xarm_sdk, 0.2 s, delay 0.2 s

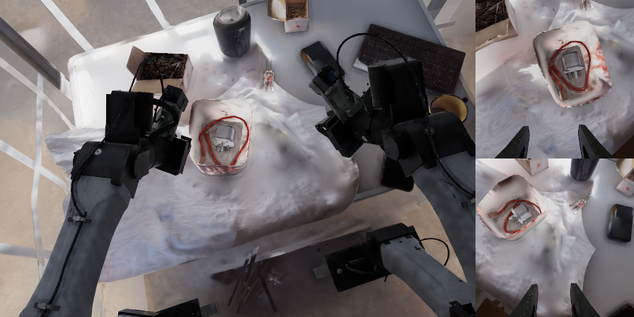R 262 -208 211, 56 30 -78, 45 -89 -2, 34. L 324 81 182, 37 -30 -88, -63 -78 0, 51. Camera 22 0 859, 33 -4 -94, -30 -95 -7
right.set_servo_cartesian([261.9, -208.2, 211.4, -178.6, -39.1, 26.2])
right.set_gripper_position(315)
left.set_servo_cartesian([324.4, 80.8, 181.5, 179.9, -28.4, -38.9])
left.set_gripper_position(473)

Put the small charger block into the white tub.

right.set_servo_cartesian([261.7, -208.0, 211.6, -178.6, -39.1, 26.2])
right.set_gripper_position(310)
left.set_servo_cartesian([322.6, 82.1, 190.5, 179.7, -30.4, -39.5])
left.set_gripper_position(477)
